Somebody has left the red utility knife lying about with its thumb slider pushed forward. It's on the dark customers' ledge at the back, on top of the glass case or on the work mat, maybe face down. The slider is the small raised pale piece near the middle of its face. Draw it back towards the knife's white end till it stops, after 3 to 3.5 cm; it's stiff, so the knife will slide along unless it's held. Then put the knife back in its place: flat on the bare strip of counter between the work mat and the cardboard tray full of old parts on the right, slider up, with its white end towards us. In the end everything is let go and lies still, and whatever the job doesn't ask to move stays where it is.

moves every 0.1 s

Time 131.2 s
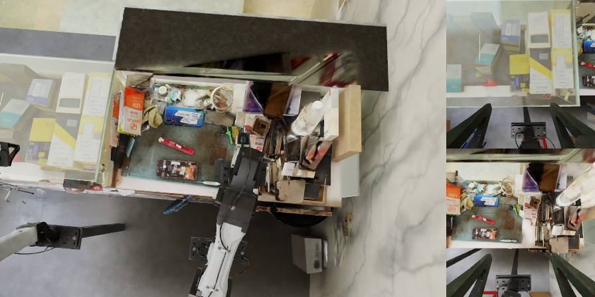C578 R513718285505587550600499492092 L336722298504589546600500491092

R493508504498492499468 L506498506504506501500
R486516508496485498468 L512496512508512502500
R478527512494479497485 L518494518511516503500
R472532516494476497500 L525491518512519502500
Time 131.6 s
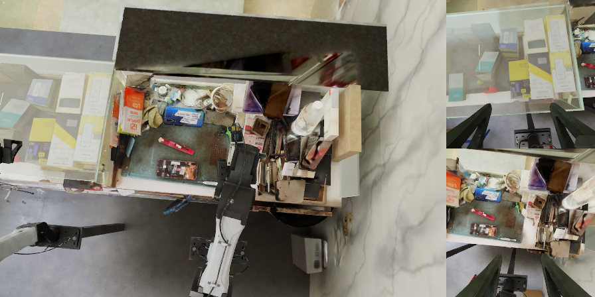C578 R509724287501589546600496505061 L338721303506586551598504483092

R477524512496481498500 L521491511509516501500
R476523512496481498500 L523491512509516501500
R474525513496480498500 L526489517511517502500
R475524512496482499500 L524491515510515501500
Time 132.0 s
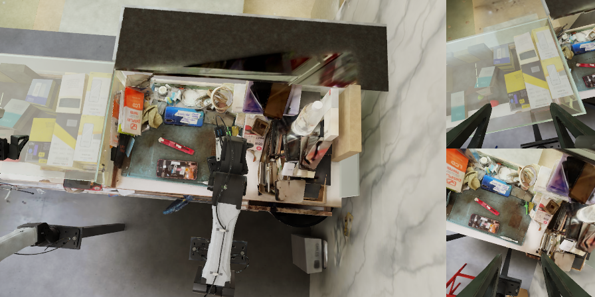C578 R502732291495591541597494524061 L344719309512580559595508469092

R475527512495482499500 L524493516509515501500
R472528513496480499500 L526493518509516502500
R475525511496482499500 L525494516508515502500
R474527511495482499500 L524496516507516502500
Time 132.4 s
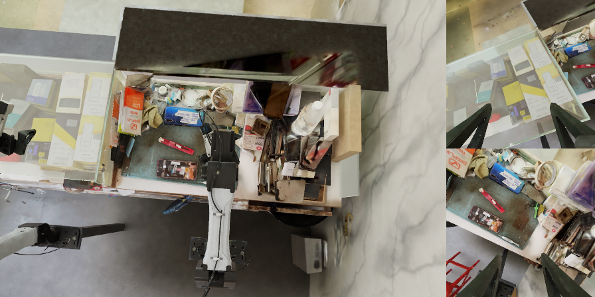C578 R496740295491593535591493541061 L350717314518575564590514459092

R472528513496480499500 L524495518509517502500
R474525511496482499500 L522495515508515501500
R474528510495481499500 L521497512507516502500
R472528512495480499500 L521496512508518502500
